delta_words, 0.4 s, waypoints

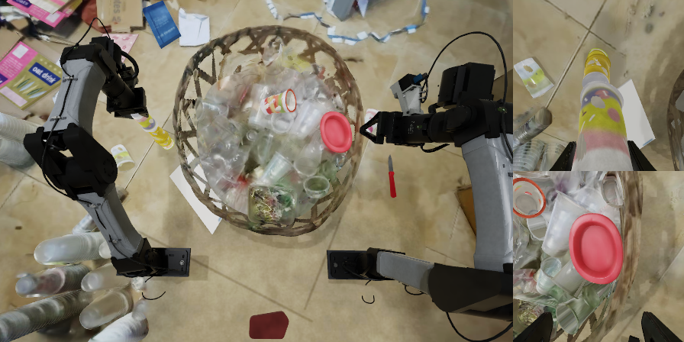R 287 551 243, -37 87 33, 93 37 7, 74. L -373 693 365, -1 100 -2, 99 1 15, 42. Camera 964, -1 97 25, 100 1 0

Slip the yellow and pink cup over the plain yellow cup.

R right 1 near 2 tipaway 0 open 1 L left 4 down 5 away 3 tipaway 0 close 1
